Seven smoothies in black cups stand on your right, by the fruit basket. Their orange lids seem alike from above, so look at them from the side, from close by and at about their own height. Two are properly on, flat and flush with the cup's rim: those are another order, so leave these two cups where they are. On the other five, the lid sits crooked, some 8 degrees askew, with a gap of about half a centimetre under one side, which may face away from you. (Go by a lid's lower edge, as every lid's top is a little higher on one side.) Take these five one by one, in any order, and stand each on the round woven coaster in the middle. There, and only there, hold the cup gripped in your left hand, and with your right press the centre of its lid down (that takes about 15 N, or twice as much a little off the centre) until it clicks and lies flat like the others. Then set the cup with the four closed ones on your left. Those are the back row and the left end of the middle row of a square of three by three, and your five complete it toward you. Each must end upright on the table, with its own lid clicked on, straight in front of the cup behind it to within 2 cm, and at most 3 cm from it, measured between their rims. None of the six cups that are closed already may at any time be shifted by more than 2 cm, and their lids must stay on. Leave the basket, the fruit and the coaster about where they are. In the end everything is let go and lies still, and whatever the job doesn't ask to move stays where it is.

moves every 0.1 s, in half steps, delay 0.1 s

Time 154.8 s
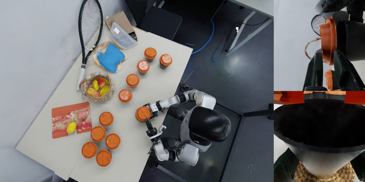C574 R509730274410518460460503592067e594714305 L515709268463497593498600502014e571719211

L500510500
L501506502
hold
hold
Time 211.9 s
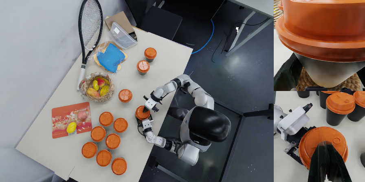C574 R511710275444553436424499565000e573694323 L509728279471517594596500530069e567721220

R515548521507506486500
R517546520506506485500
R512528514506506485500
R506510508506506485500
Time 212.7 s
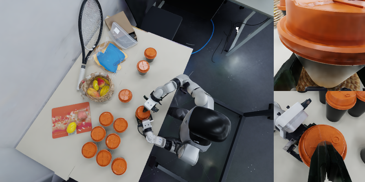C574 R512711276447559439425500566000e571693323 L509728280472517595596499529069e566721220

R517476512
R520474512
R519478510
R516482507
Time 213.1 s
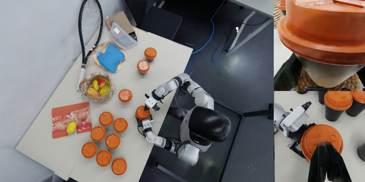C574 R514707278446559440426500567000e572692324 L509728280472517594596499529069e566721220

R516484507
R515486506
R514486507
R512488505
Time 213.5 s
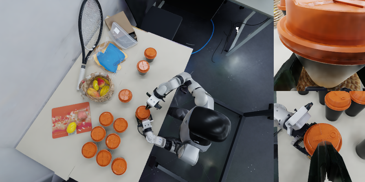C574 R516705280446559440426500567000e573691325 L509728280471517594596499529069e566721220

R509492505
R507496502
R506498501
R504498499
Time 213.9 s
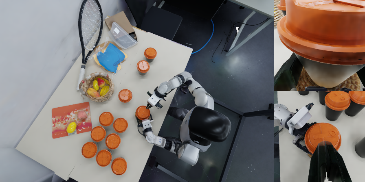C574 R517704280446559440426500567000e574690325 L509728280472517594596499529069e566721220

R503498500
hold
hold
hold
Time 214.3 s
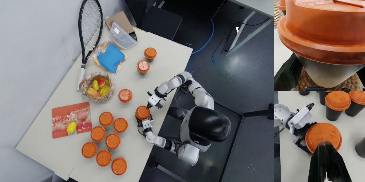C574 R517704280446559439426501567000e574690326 L509728280472517594596499529069e566721220

hold
hold
R510498515500502500540 L500488500
R520498530498504501540 L500480500
R526502553495512504540 L494478484500496500490
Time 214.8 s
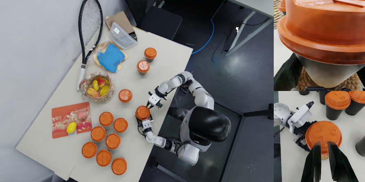C574 R518704282446559440426502568020e577690326 L509727279471516594596500529069e567721220

R523504565492520509540 L491480471500490500490
R511500548496516511538 L493488472499492498490
R501498551497520515523 L484494456499486498490
R502506561497526515508 L478496440502480499490
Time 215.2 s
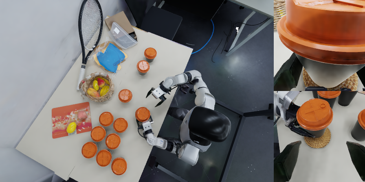C574 R523706291440555443433504574077e589691328 L508724276467517593594501533069e568720219

R502510556496524511500 L481496446502482499490
R497504552499522514500 L478494443503480500490
R496508555499524514500 L475496432503478500490
R502516558497526513500 L471500422502474499490
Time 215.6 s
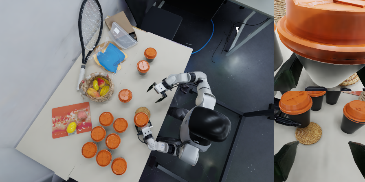C574 R524709300429550450444504583081e598693326 L505724266457517589590500543069e570720217

R500512562499528514500 L470498421503472500490
R501514564499528514500 L468498418501470502490
R503514560499526511500 L470498423501472502490
R504518567499528514500 L466498424502470499490
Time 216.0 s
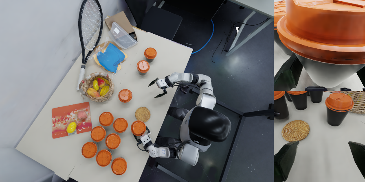C574 R525713310419544462459503591081e605696322 L500725253444517581582500557069e573719215

R506522576499532514500 L463500421502468499490
R505518559499526511500 L472504438502474499490
R506518560502526512500 L473504439502476499490
R508522566500530513500 L470502439502474499490
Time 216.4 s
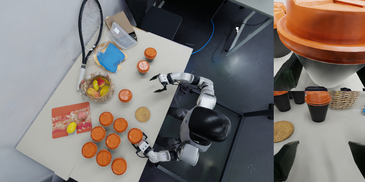C574 R526716321411537475474503597081e609700317 L495725243432517571572500569069e573719214

R509520555501524510500 L475500451502480499490
R508518553502522509500 L476502452502480499490
R508520556502524509500 L475504451502480499490
R510526562501528510500 L471504446502476499490
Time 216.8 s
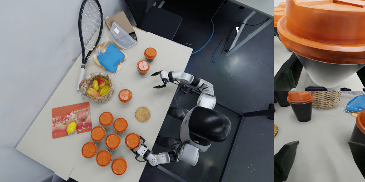C574 R527719331406531489489503599081e610703314 L491725235424517563564500577069e572719214

R512526561502528509500 L472504448502478499490
R509520555505524509500 L476504452500480497490
R507516549505522509500 L478506455500482497490
R505514540504518507500 L481506459502484499490
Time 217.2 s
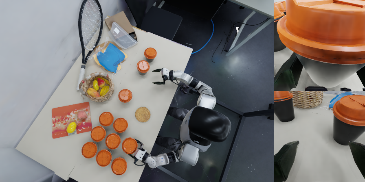C574 R529724341403526504505503600081e609706311 L486725228417517554554500584069e570720214

R505514535502516506500 L482508463502486499490
R502508522503510503500 L488504473500490500490
R503508519503508503500 L493508482500494500490
R501506517503508503500 L497512487
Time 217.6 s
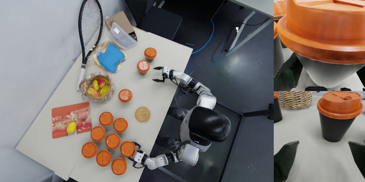C574 R530726346403522513514503599081e608708310 L484726224414517548549499587069e569720214

R500506513503506503500 L498512488
R501504510503506503500 L497510490
R501504510503506503500 L498510491
R501506510503506503500 L498512491
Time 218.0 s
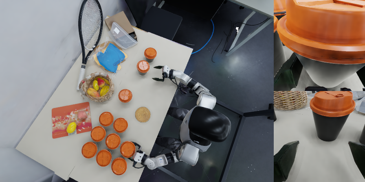C574 R530727349404520518519502598081e607708309 L484728223414517548549499587069e568720214

R499506511 L498510491
R499506511503504503500 L499508493
R501504507 L499506493
L499504493
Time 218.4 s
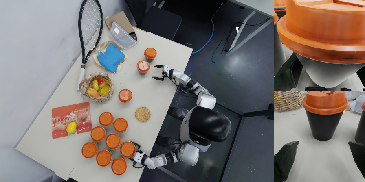C574 R531728352404518522523502597081e605709309 L483730223414517548549499587069e568720214

R497498497 L499504493
R496498495 L499502493
R496498495 L499500493
R498500494 L499500493
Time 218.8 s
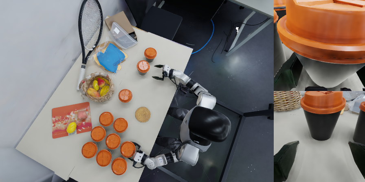C574 R531728353404518523524502597081e605709309 L483730223414517548548499588069e568720214

R498500494 L499500496
R498500494
hold
hold
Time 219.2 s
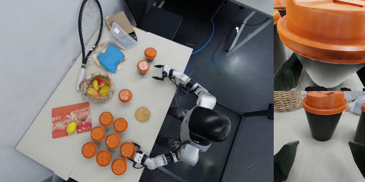C574 R530728352404518522523502597081e605709309 L483730222413517547548499588069e568720214

hold
hold
hold
R478508508 L500502500500498500514
R458516515 L500502500500498500514
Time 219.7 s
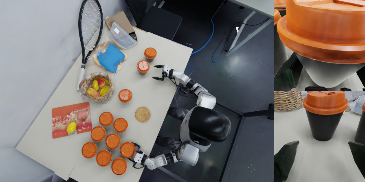C574 R530728352404518522522501597081e604709309 L483730222413517547548499588070e568720214

R437518521 L506500498500498500510
R431520521 L510500497
R432518518 L519498492
R438516516 L524498488
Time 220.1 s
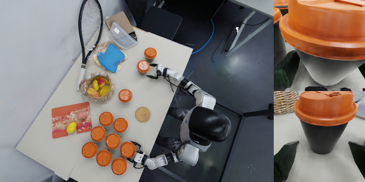C574 R519729356404516522523501597081e594709312 L484730221413518547547499588081e569720214

R449512511 L530496486501502502500
R457510507 L531492484
R469506503 L531492484503504503500
R474504501 L531490484
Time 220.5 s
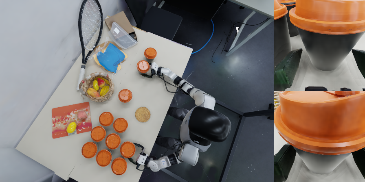C574 R510730358404518523523501597081e584707315 L489731219414518547548500588081e573719213

R483502498 L527490485503504503500
R487498497 L525490487501504502500
R493498495500500500478 L524490488501504502500
R495494494500498500478 L523490486501506502500
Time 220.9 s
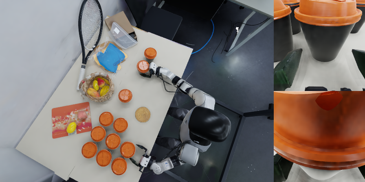C574 R509731359404519523524501597077e581706315 L494730217415518550551500586081e576718212

R495494494500498500487 L520490486
R498494494501498502491 L520490486501504502500
R497490497501498502491 L518494487501504502500
R496484498501498502491 L517492489501504502500
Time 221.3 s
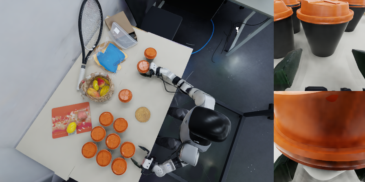C574 R509731358404519523523501597068e582707315 L497729215417517553554500584081e578717210

R493480498 L512492490
R494476499 L511496491502502499500
R493474498 L508496494
R494474499 L508496494
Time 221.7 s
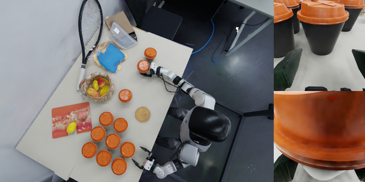C574 R509729358404519522523500597068e583707315 L498728215418517555556500583081e579716209

R493472498 L509498492
R494478499 L506498492
R494484499 L505498493
R494490499 L503498495
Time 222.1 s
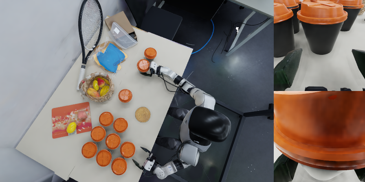C574 R509727358404519522523500597068e584707316 L499728214419517555556500583081e579716209

R494490499 L503498495
R494490499 L503498495
R496492501 L502498496
R496494501
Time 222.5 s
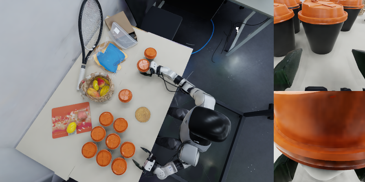C574 R509726358404519522523501597068e584707316 L499727214418517555556500583081e579716209

R496494501
R497496500
R497496500
hold
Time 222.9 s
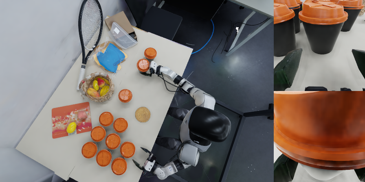C574 R509726358404519522523501597068e584706316 L499727214418517555556499583081e579716209

hold
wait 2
R500500482500496500490 L505500503500504500500
R500500463500494500490 L509500508500506500500
R500500435500488500490 L513500513500508500500
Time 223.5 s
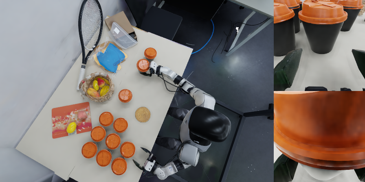C574 R508725357404518521522500598068e585707315 L500728214419517556556499583081e580716208

R499502418497484500490 L514498517500510503500
R497498437497486500490 L511498517500508503500
R497496437498486501490 L511498517501508502500
R501500429499486498490 L513498518500508500500
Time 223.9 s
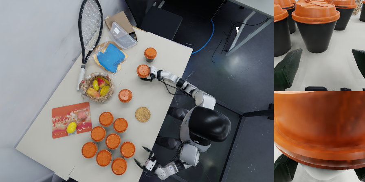C574 R508725346403518514514501599068e590710312 L502727215421517559560500580081e581715208

R503504417499484498490 L514498520500510500500
R499500412500482500490 L515498521501510502500
R499500412498482501490 L515498521501512502500
R501502411499480498490 L516498523501512502500
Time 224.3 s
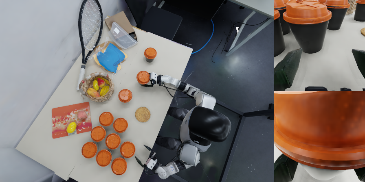C574 R508725332402518504504501600068e594711309 L504727218424517563564500577081e582715208

R502504441500488497490 L511498517501508502500
R503504438500488497490 L511498519501508502500
R503506429500486497490 L514498523500510500500
R505508412500482497490 L516498526500514500500
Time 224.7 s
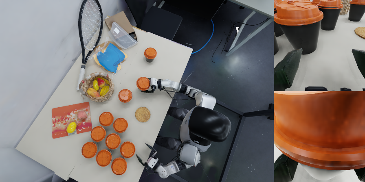C574 R508724321402518495495502600068e596712307 L506727221427516567567500574081e583715209

R502506441502488499490 L511498519500510500500
R504506439500488500490 L511500519500510500500
R505506431500486500490 L512500524500512500500
R505504412499482498490 L516500528500514500500
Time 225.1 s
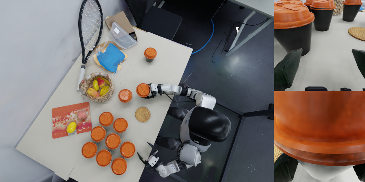C574 R508724309402517487487501599068e597713305 L508726224431516571572499570081e583714209

R503504438500488497490 L511500522500510500500
R503506438500488497490 L509502521498510501500
R503508429500488497490 L511502525497512500500
R504506411499484498490 L512502529497514500500
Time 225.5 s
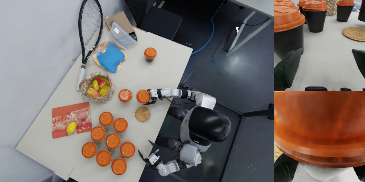C574 R508724298404517478478501598068e597714303 L510726227436515575576500565081e584714209

R506506438500488497490 L508502522499510498500
R507508437500488497490 L508504522499510498500
R505508428502488499490 L507502528499514498500
R505506428500488500490 L507502528499514498500
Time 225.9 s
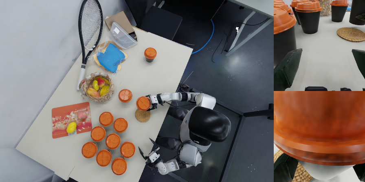C574 R508724287406518471471501596068e597715301 L511726231440516578579500561081e584714209

R503506429499488498490 L507502530500514500500
R505504431499488498490 L507500533498516501500
R504506439500490500490 L507500536498518501500
R503508451500492500490 L507500536497518500500
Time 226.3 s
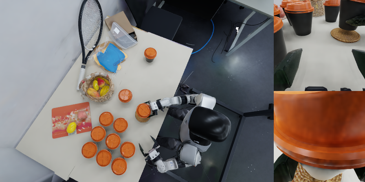C574 R508725276408518464464501593068e596716298 L513725236446516583584500554081e583715208

R501514473 L505502535499516498500
R501516489 L505502535499514498500
R503518497 L504502533500514500500
R502516499 L504500530498514501500
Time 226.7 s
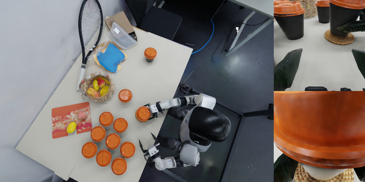C574 R508727273409518462462501592068e595716297 L513725241454516587588499547081e581715208

R503514497 L503500529498514501500
R503514497 L505502527499512498500
R503508495500500500514 L503502529499512498500
R503508495502500499514 L503502526499512498500
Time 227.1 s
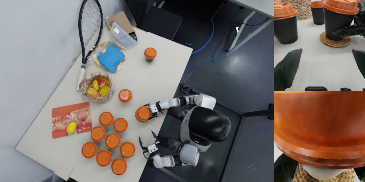C574 R508729273409518462462501592069e595716297 L514725245459516590591500541081e579716208

R513504497499500498510 L502502524498512501500
R523504502 L504502523498510501500
R542498509 L504502523498510501500
R553494516500498500500 L502502522499510498500
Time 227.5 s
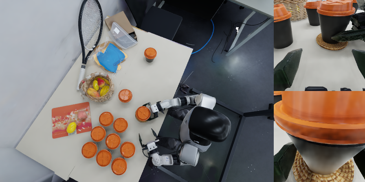C574 R511730274409519462462501592081e598716298 L514725248464516592593500536081e577717208

R560474522501492494500 L502502522499510498500
R560458528502486490500e550476526 L501502520499508498500
R541464518499490490500e533484514 L502502514500506500500
R522464513501486486500 L502502514498506501500
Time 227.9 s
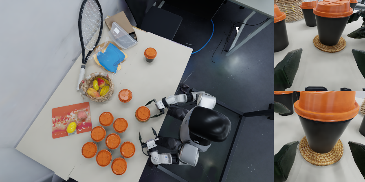C574 R520726279412523458457499590081e605712303 L514724251468516593595499533081e576717208

R510460512506480479500 L503502516498508501500
R506454513512474474500 L501502517498508501500
R504454507513474471500 L501502517500508500500
R498458504514476470500 L501504517499508498500
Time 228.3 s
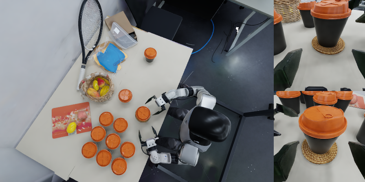C574 R520717281421533448445498583081e599709311 L514724253471516594595500530081e575717208

R496464501511478470500 L503504516499508498500
R500482503506486476500 L502504512
R500490503506490479500 L502502512
R495490504506492482500 L501502510
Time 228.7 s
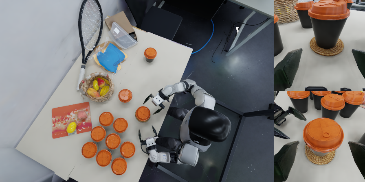C574 R519709280434546441433499574081e584703319 L514724254473516595596499527081e573718208

R491482502507492484500 L501502510498504501500e494500492
R494490502506494485500 L501500510e492500491
R497498503501498489500e485476513 L501498510
R497502503501498492500e490476513 L501498510
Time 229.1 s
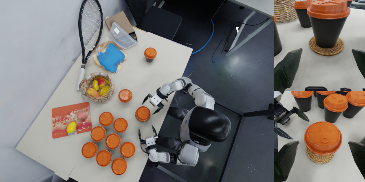C574 R518705280441553440428499570081e576698321 L514725255474517595597500526081e573718207

R494496499501498492500 L502498509
R491488495501496494500 L502500509500504500500
R492490499504496492500 L502500509
R493494501502498493500 L501498510
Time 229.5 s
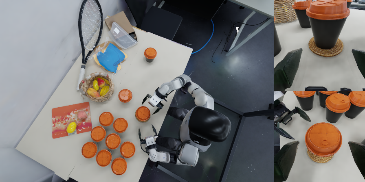C574 R517703279445556439426500567081e574694323 L514725256475517595597500526081e573718207

R495498504501500494500 L499498508
R497502505e501490507 L501498507
R495502504e502490506 L499498506
R494498502 L499500506
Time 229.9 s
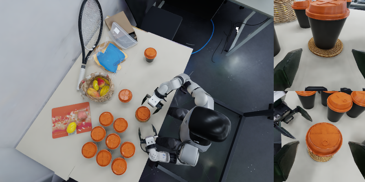C574 R517703279447559439425501566081e572692324 L514725256475517595597499525081e572718207

R494498499 L499500506
R495498504 L501500504
R495498507
R497498505
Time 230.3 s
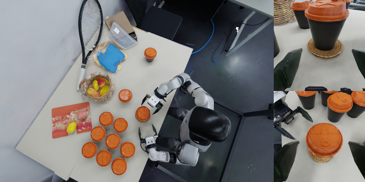C574 R517703279447559438425501566081e572691324 L514724257476517596597500524081e572718207

R497500503
hold
hold
hold
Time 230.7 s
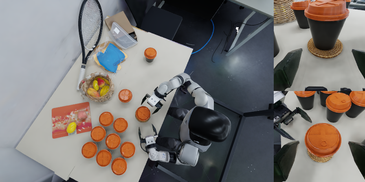C574 R516703279447558439425502566081e572691324 L514725257476517596597500524081e572718208

hold
R497500497500500500460 L495510522
R496502495500500500460 L492518543
R494502492502500499460 L487522566
R491502492502500499460 L486518574
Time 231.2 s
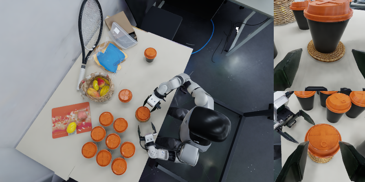C574 R516703279447558438425502567042e571692324 L513726261476516596597501525081e571719210

R489504491502500499464e491490502 L486512574
R489506491502500499481e495488504 L490510569
R491506486 L492508556
R492508484 L494506549
